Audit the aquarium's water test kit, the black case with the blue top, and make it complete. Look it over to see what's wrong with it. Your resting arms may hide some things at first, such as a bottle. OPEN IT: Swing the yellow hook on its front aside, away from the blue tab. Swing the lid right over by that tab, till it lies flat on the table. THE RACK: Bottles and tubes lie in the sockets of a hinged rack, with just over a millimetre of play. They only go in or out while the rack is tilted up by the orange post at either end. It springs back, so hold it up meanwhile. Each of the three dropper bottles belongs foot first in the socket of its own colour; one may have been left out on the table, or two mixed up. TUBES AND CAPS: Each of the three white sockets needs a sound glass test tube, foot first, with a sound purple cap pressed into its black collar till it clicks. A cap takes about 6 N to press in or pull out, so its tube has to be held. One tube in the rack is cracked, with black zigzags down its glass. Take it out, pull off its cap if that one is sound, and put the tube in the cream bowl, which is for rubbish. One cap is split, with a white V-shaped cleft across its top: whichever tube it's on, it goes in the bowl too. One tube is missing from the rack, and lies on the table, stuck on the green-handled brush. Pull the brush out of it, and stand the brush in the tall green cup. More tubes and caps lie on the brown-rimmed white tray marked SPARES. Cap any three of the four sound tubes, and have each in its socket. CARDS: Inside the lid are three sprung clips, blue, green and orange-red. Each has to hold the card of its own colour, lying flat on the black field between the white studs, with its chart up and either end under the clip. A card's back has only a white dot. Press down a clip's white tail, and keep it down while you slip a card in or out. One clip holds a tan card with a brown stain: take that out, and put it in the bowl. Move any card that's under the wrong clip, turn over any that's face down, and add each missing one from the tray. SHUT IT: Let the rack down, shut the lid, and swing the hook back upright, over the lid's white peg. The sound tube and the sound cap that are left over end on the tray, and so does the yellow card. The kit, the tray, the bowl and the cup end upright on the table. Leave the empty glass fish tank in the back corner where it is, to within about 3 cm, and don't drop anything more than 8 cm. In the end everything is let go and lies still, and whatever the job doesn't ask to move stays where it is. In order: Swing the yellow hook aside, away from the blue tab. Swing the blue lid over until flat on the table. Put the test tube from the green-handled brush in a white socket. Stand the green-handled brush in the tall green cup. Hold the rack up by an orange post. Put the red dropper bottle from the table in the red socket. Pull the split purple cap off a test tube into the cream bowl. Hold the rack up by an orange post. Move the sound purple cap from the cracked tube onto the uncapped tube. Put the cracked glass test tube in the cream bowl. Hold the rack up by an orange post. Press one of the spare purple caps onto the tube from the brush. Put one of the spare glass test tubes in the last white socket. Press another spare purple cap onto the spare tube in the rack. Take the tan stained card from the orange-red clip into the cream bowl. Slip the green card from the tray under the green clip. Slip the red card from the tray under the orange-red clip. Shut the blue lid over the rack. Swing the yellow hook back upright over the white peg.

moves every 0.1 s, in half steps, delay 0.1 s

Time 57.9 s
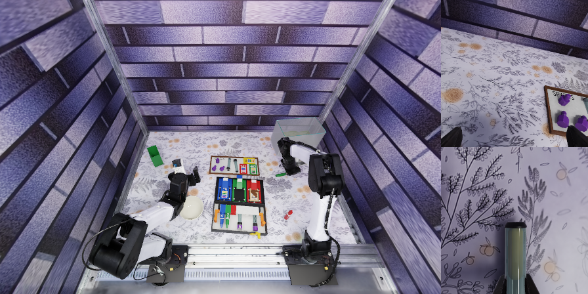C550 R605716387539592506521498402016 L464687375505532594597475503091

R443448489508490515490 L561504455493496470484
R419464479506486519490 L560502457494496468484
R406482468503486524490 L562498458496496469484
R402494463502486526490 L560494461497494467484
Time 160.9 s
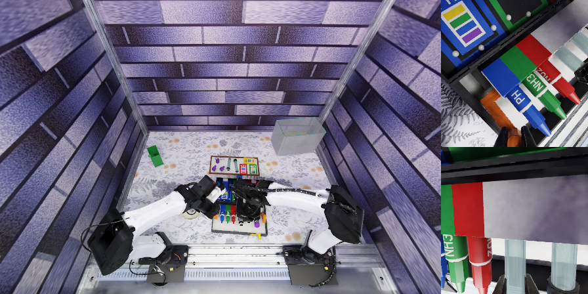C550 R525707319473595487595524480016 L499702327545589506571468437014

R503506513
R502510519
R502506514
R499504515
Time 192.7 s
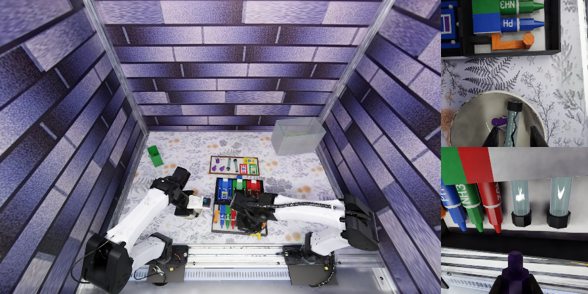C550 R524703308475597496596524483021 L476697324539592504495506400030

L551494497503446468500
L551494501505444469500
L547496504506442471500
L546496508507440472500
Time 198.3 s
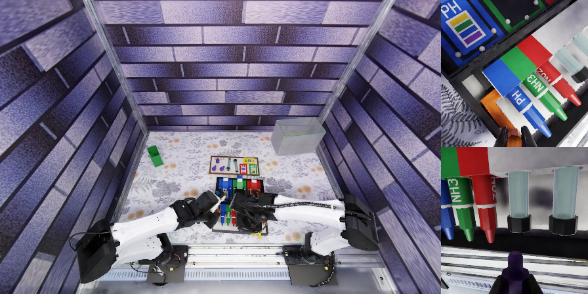C550 R524703308476597496596523483021 L499704325546586521572478434014

L498486504462502503490
L497492496479500502490
L496498494490500502490
L496498494495500502490
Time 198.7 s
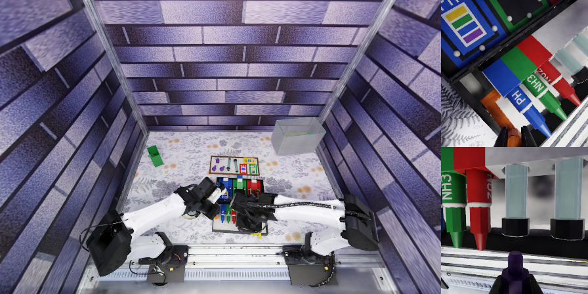C550 R524703308476597496596523483021 L499703327545589510572470437014

L496498494495500502490
L496498494495500502490
L496498494495500502490
L496498494
L496498494
L498498495
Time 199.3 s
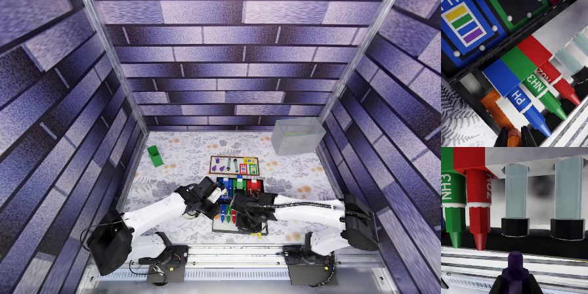C550 R524703308476597496596523483021 L499702327545589509572470438014

L498498495
L498498495
L497498496
hold
hold
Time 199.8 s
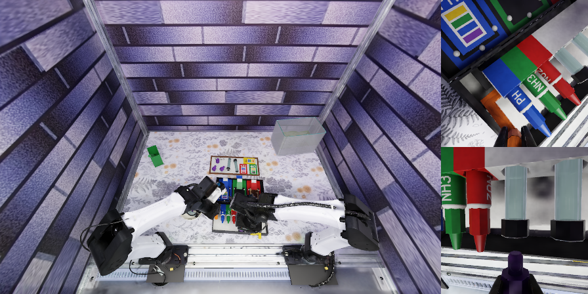C550 R524703308476597496596523483021 L499702327545589508573469439014

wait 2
R501500503
R501502507
R502504510
R502506514502498501490
R501504512
R498502508
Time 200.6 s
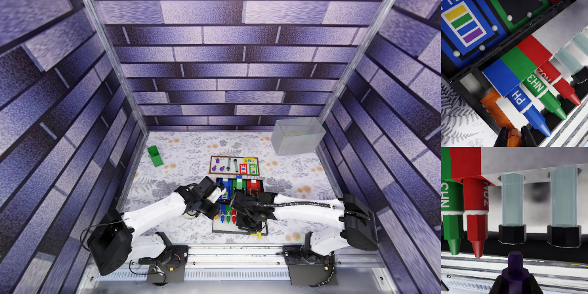C550 R525704310476597496596522482021 L499702327545589508573469439014

R495500506
R495500506
R495500506
R495500504
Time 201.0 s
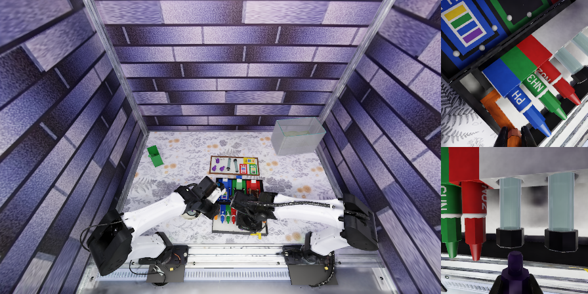C550 R525704310476597496596523483021 L499702327545589508573469439014

R496500503
hold
hold
hold
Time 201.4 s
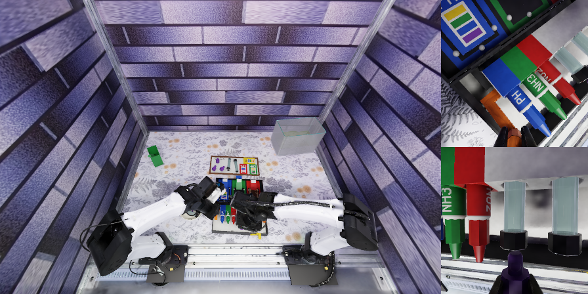C550 R524704310475597497596524484021 L499702326545589507573469439014

hold
hold
R500500500
R497500501
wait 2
R497498501
R497496501
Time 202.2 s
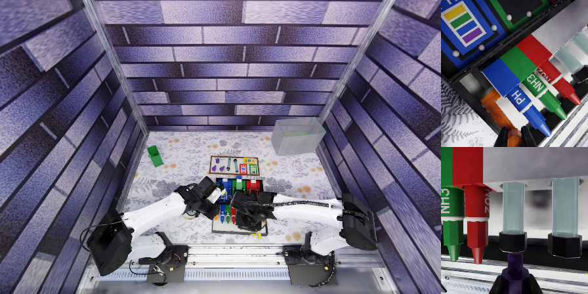C550 R524704310476597496596523484021 L499702326545589507572469438014

R497496501
R497496501
R497496501
R497496501
R497496501
R497498501
R497496501
R497498501
R497498501
R497496501
R497496501
R497498501
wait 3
R499502502
R500504504
R499504506
R500506509
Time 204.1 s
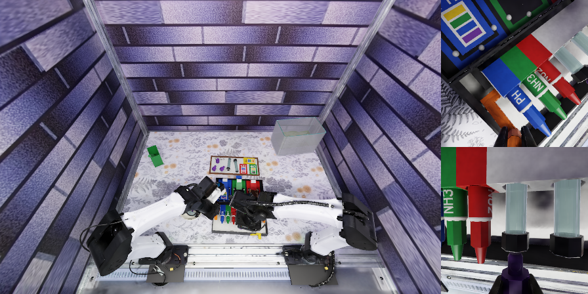C550 R524704311476597497596524484021 L499702326545589507572469438014

R499504506
R498502504
hold
hold
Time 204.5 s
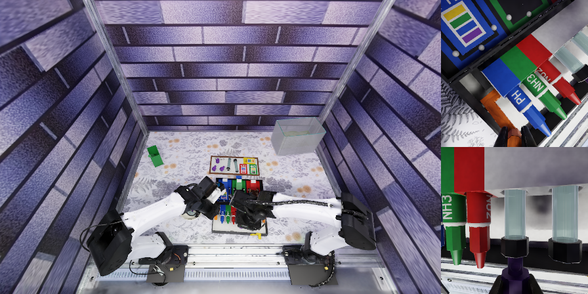C550 R524704311476597497596523483021 L499702326545589507572469438014

R498502504
R498502504
R500504504
R499504506
R500504509
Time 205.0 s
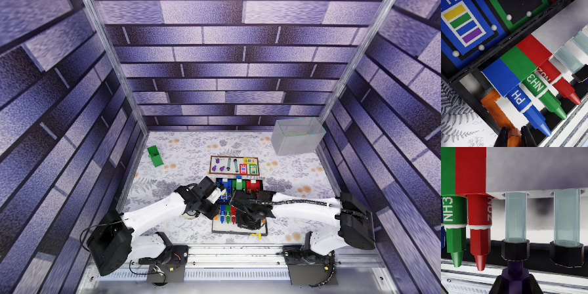C550 R524705312475597497596524484021 L499702326545589507572469438014

R502506510
R501506512
R501506512
R502508514
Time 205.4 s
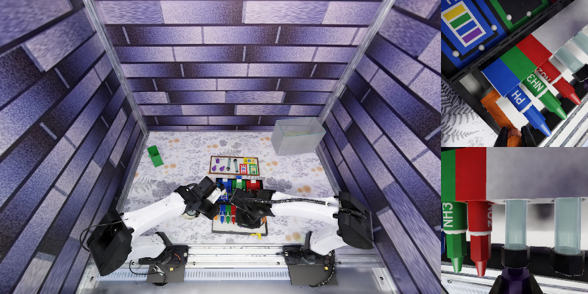C550 R524705313475597495596524484021 L499702326545589507572469438014

R502508519
R502510519
R502508519
R502508519505502498490
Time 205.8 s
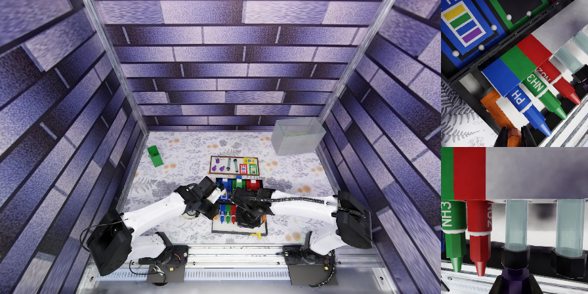C550 R524705313474596493596524484021 L499702326544589508572469438014

R502508519507502499490
R502508519508504497490
R503506520508504497490
R502506519508504497490
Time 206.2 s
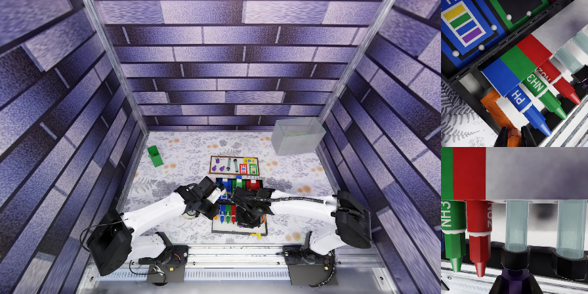C550 R524706313474596492596524485021 L499702326544589508572469438014

R503504517508504497490
R503502508
R502500505
R503500504
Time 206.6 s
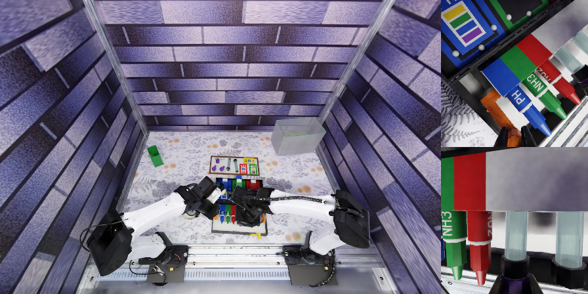C550 R524706315475597494596524484021 L499702326544589508572469438014

R503500504
R502500505
R503500504
R503500504
R503500504
R503500504
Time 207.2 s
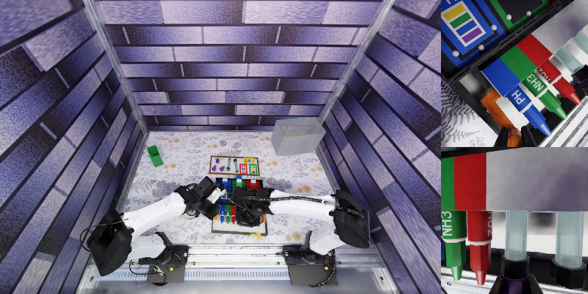C550 R524706314475597495596524484021 L499702326544589508572469438014

R503500504
R503500504
R501498503
R502496501504502500490
R502496501504502500514
R502496501504500500510
R499496497500500500507
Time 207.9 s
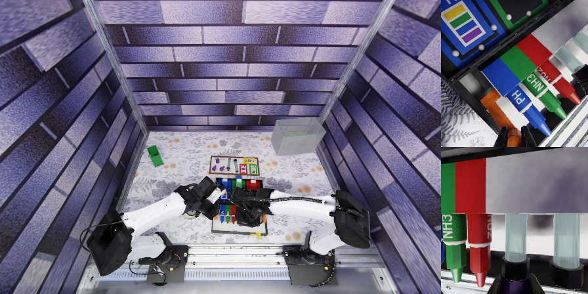C550 R524706318477597502596523484032 L499702326544589507572469438014

R500496478489496503500
R499498468483496503500
R499498468482496504500
R499498468482496504500
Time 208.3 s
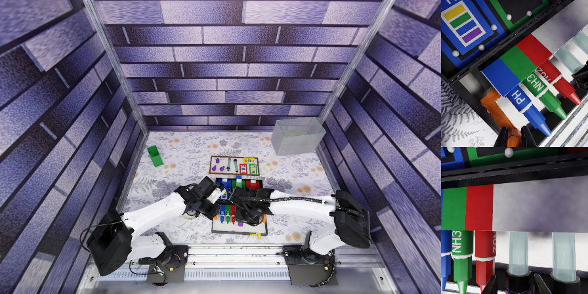C550 R524706319477597505596524484031 L499702326544589507572469438014

R499498470485496503500
R505482473487496503500
R508468480490498502500
R516444490
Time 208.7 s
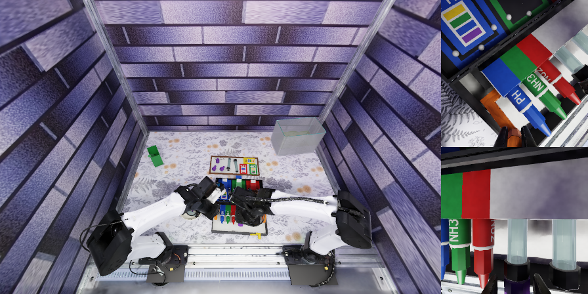C550 R525705316476597499596524484031 L499702326544589507572469438014

R517422497
R524432528503506499500
R535456554509512496500
R544484568510514489500
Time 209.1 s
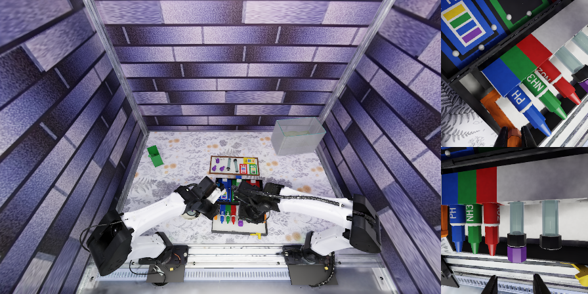C550 R528695318474597500594526479031 L499702326544589507572469438014

R538498580514514487500
R523498591520514488500
R513500597522514489500
R504506601520516488500
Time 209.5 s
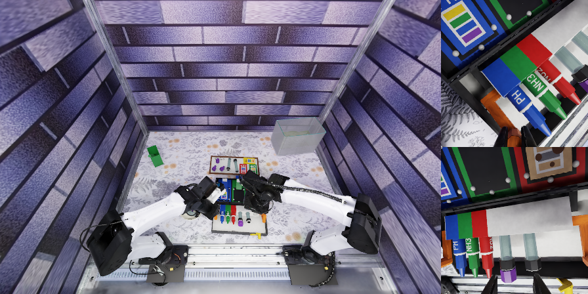C550 R534695330480598508593522470031 L499702326544589507572469438014

R496508608522516489500
R486506610523516489500
R477508610525516490500
R471508609525518490500
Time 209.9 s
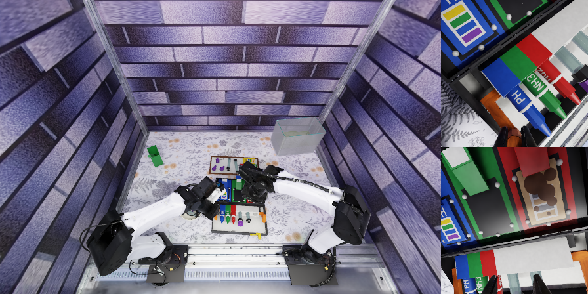C550 R534696343487598516591519463031 L499702326544589507572469438014

R469510608524520492500
R463512607524522492500
R459514607522522491500
R456514603522522491500
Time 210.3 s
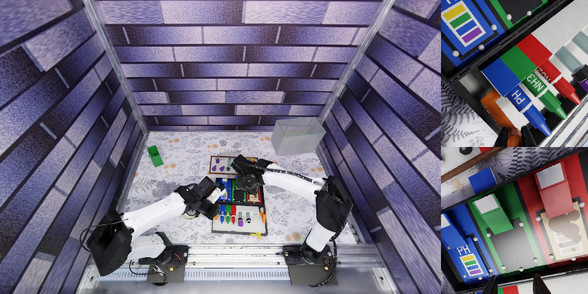C550 R528698357492597525588518457031 L499702326544589507572469438014

R452518599522522491500
R452518594521524490500
R449520591521522490500
R447522585519522489500
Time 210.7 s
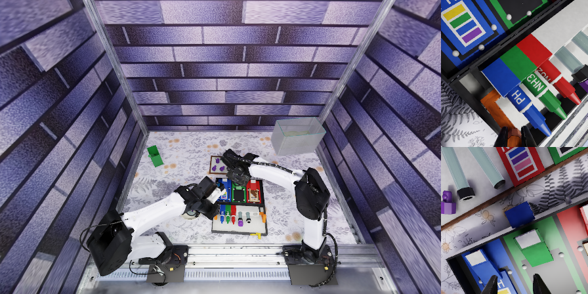C550 R519700371497594534584520450031 L499702326544589507572469438014

R452526576515522488500
R453526566514520487500
R468524544511514488500
R476524530508510488500
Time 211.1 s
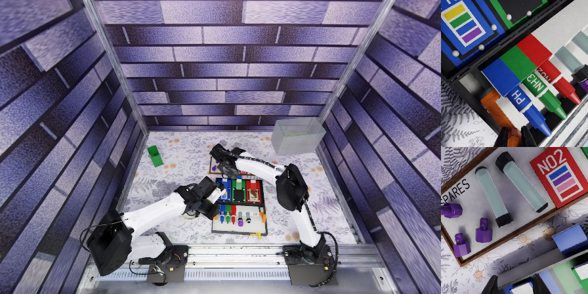C550 R511702382502592540579523444031 L499702326544589507572469438014

R480524526506510488500
R475524527506508488500
R477526524505508489500
R486528515504506488500
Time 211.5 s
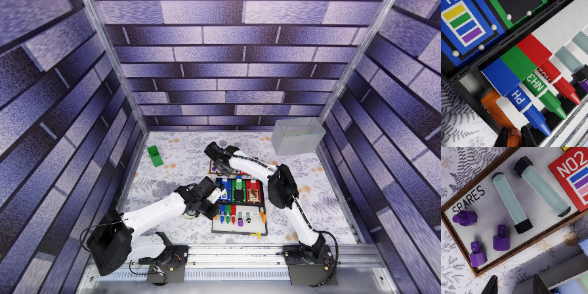C550 R506703386505591542577523441031 L499702326544589507572469438014

R489526512504506488500
R489524512505504489500
R488524514505504489500
R489526512504504488500
